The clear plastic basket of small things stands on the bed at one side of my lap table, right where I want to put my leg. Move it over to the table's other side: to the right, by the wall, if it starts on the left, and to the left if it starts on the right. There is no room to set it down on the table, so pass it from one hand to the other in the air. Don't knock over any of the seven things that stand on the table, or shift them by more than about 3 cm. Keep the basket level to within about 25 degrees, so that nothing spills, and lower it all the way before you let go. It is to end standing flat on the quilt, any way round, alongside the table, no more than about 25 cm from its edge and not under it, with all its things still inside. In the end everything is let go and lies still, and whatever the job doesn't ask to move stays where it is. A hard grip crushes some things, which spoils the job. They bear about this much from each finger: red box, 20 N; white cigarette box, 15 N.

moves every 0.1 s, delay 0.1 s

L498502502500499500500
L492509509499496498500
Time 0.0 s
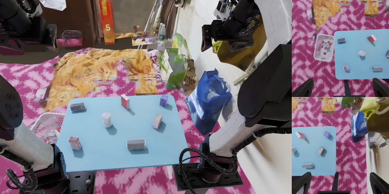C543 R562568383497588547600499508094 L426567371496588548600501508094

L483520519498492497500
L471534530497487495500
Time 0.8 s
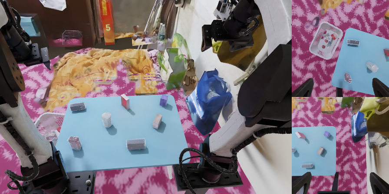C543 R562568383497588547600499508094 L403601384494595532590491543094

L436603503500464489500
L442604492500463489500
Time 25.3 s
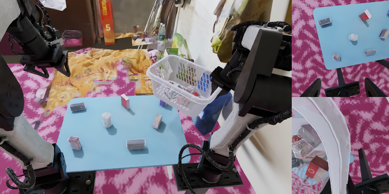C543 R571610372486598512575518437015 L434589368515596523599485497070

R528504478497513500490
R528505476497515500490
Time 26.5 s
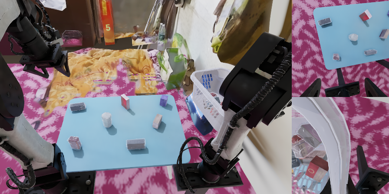C543 R596617350492599515531516406015 L434589368515596523599485497070

R517533477500511498490
R515537481500509498490
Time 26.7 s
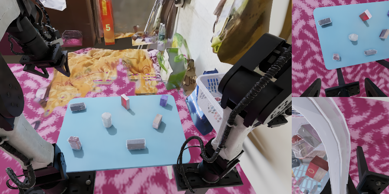C543 R599621346493599515523516404015 L434589368515596523599485497070

R514540485500508497490
R513543487500506497490
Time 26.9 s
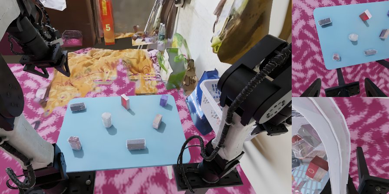C543 R600626343495599516517516403015 L434589368515596523599485497070

R511547489500505498490
R510550491499504499490
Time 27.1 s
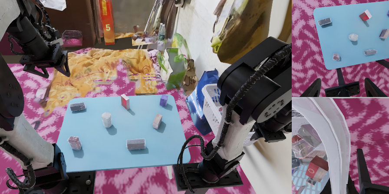C543 R601632341496599516514517402015 L434589368515596523599485497070

R509549493
R508549496
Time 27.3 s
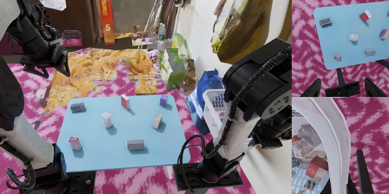C543 R602639339496599516511516402015 L434589368515596523599485497070

R508550497
R507549498
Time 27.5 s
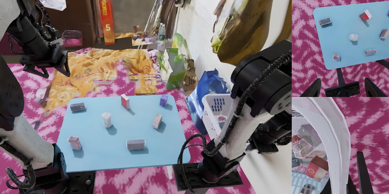C543 R602646339496599516510516402015 L434589368515596523599485497070

R506550497
R506551497
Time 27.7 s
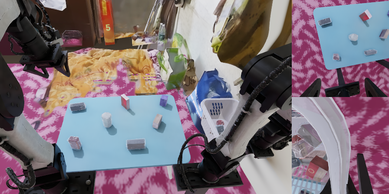C543 R602653339495599516511516402015 L434589368515596523599485497070

R505549497
R504550497
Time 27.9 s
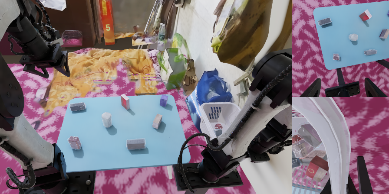C543 R603660339495599516510516402015 L434589368515596523599485497070

R504550498
R503549497
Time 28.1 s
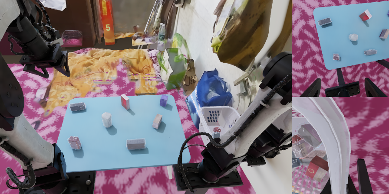C543 R603667339495599516511516402015 L434589368515596523599485497070

R502549496
R500549496
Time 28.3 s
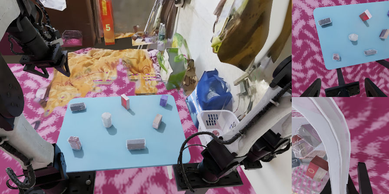C543 R604675339495599516511516402015 L434589368515596523599485497070

R500547495
R500544496
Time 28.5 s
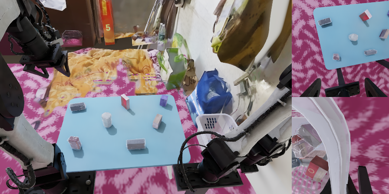C543 R603682339495599516511516402015 L434589368515596523599485497070

R504538497500500497490
R505532498500500497490
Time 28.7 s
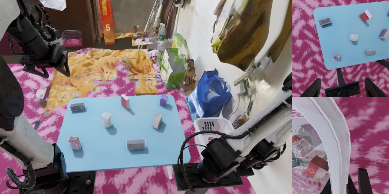C543 R603688338495599515511516402015 L434589368515596523599485497070

R502527497
R498521495
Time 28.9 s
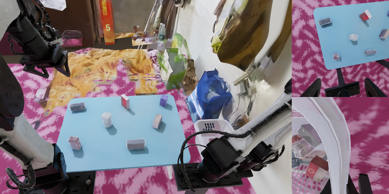C543 R605692339497599516511517402015 L434589368515596523599485497070

R493519493
R490518492
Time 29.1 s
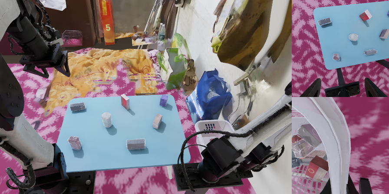C543 R606695340499599517511517402015 L434589368515596523599485497070

R489518492
R488518492
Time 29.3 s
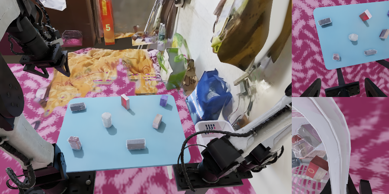C543 R606696340499598517511517402015 L434589368515596523599485497070

R488517492
R488517492
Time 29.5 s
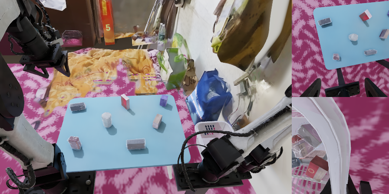C543 R607698340499598517511517402015 L434589368515596523599485497070

R488516491
R487513491498500502490
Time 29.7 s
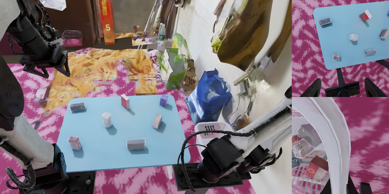C543 R607699340499598517511517402015 L434589368515596523599485497070

R487510491498500502490
R486509491498500503490
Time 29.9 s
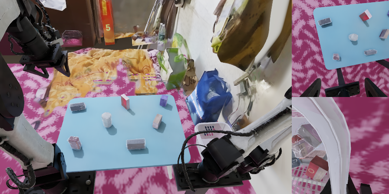C543 R607700340500598517511517402015 L434589368515596523599485497070

R485509491498500503490
R484509490497500504490
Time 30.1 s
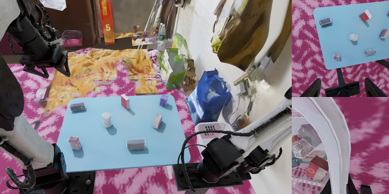C543 R608700340501598518511518402015 L434589368515596523599485497070

R484509490498500504490
R485507491498500504490
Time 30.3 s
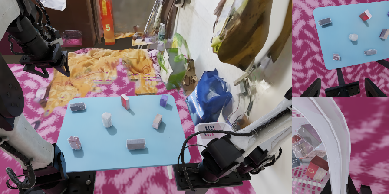C543 R607701340500598518511518402015 L434589367515596523599485497070

R491504494
R495501497
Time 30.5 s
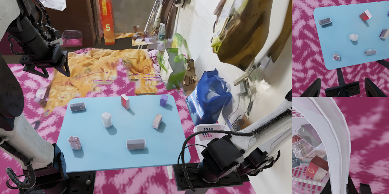C543 R605702338499599517511517402015 L434589367515596523599485497070

R496500498
R496500498
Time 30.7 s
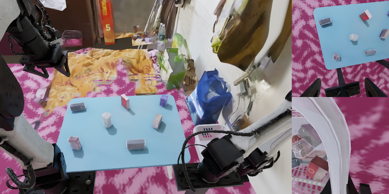C543 R605702338499599517511517402015 L434589367515596523599485498070

R497500499
R498500499
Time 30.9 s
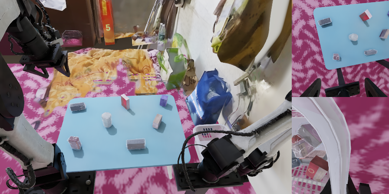C543 R605702338499599517511517402015 L434589367515596523599485498070

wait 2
R499508500
R499515500
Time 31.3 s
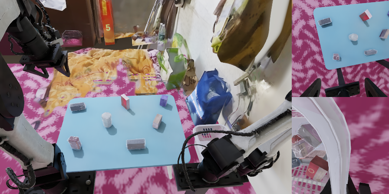C543 R604702338498599516511517402015 L434589367515596523599485498070

R500520500
R504520501
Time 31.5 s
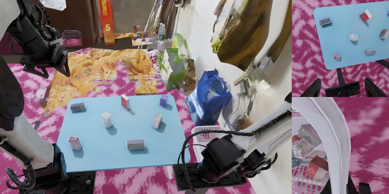C543 R602705337496599516511516402015 L434589367515596523599485498070

R510515503
R509513501
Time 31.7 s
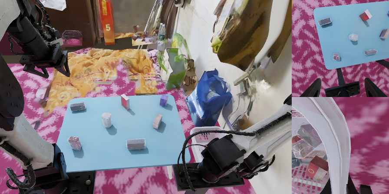C543 R602707338496598517511517402015 L434589367515596523599485498070

R507511500
R506511500
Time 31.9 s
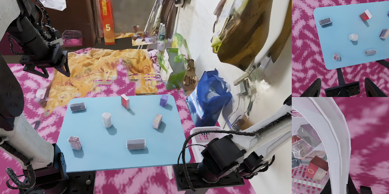C543 R602708338496598517511518402015 L434589367515596523599485498070

R507510499498501499540
R507510499498501499540
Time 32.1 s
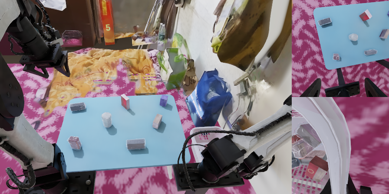C543 R602708338496598517511518402020 L434589367515596523599485498070

R506508499498501499540
R504503498498501499518
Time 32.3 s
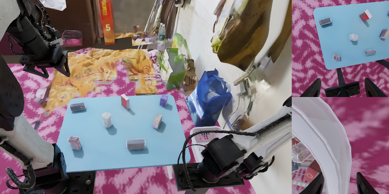C543 R604710338497598518512518402056 L434589367515596523599485498070

R502502498498501499511
R501502497
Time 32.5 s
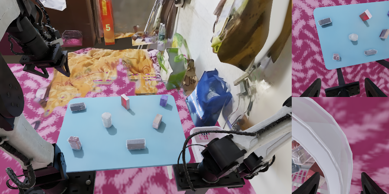C543 R604710339498598518512518402068 L434589367515596523599485498070

R501501498
R501501498
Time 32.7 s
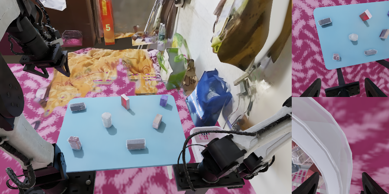C543 R604710339498598518512518402069 L434589367515596523599485498070

hold
R501489497
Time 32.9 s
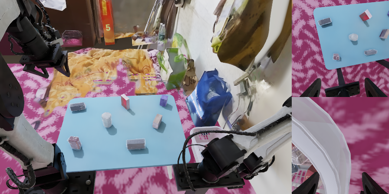C543 R604710338498598517512517402069 L434589367515596523599485498070

R500477496
R501459493
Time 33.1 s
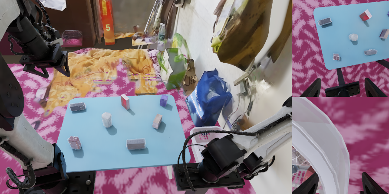C543 R604710338498599517512517402069 L434589367515596523599485498070

R504444492
R507438494
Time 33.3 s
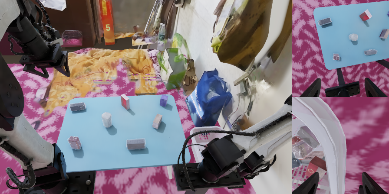C543 R603704337498599517510517402069 L434589367515596523599485498070

R502438495
R493443497499497503500
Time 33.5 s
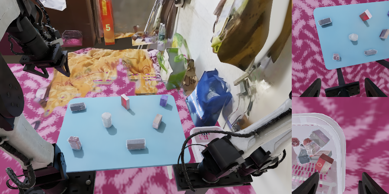C543 R607694337502598518509518402069 L434589367515596523599485498070

R487446497498497505500
R485464496498498506500
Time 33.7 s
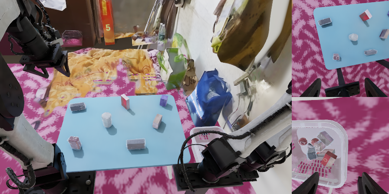C543 R608685337504598518510518402069 L434589367515596523599485498070

R484481496498498506500
R483494495498498507500
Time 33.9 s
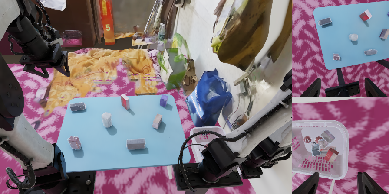C543 R608680337503598518510518402069 L434589367515596523599485498070

R485496496498498505500
R490496497499498503500
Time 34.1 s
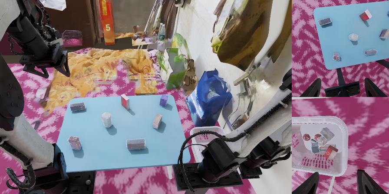C543 R606679336501598517509517402069 L434589367515596523599485498070

R493496498
R496496499
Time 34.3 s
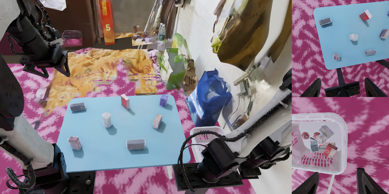C543 R605680336499599517509517402069 L434589367515596523599485498070

R499496500
R502496501
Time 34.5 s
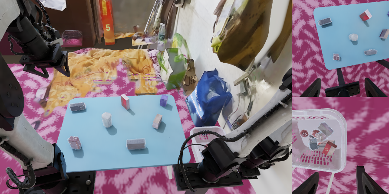C543 R604679335498599516509516402069 L434589367515596523599485498070

R501498501
hold
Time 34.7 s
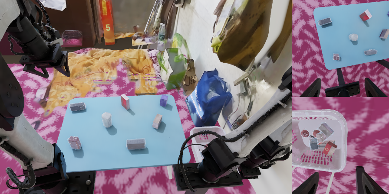C543 R604679335498599516510517402069 L434589367515596523599485498070

hold
hold
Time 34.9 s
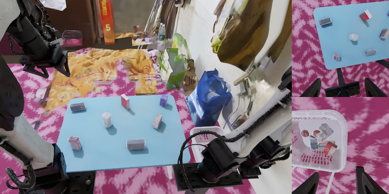C543 R604678335498599516510517402069 L434589367515596523599485498070

hold
hold
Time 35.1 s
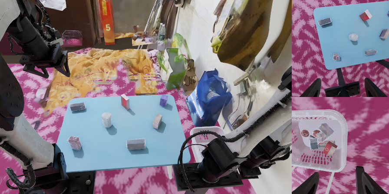C543 R604678335498599516510517402069 L434589367515596523599485498070

hold
hold
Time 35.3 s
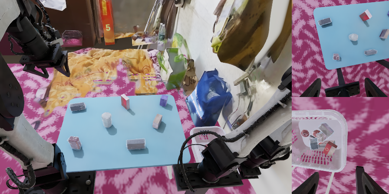C543 R604678335498599516510517402069 L434589367515596523599485498070

hold
hold
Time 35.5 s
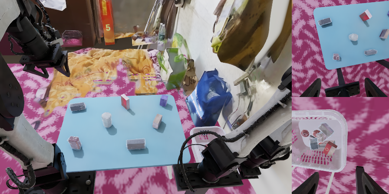C543 R604678335498599516510517402069 L434589367515596523599485498070

hold
hold
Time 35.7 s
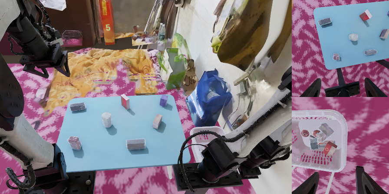C543 R604678335498599516510517402069 L434589367515596523599485498070

hold
hold
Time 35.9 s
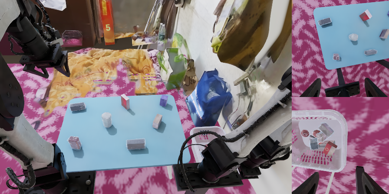C543 R604678335498599516510517402069 L434589367515596523599485498070

done
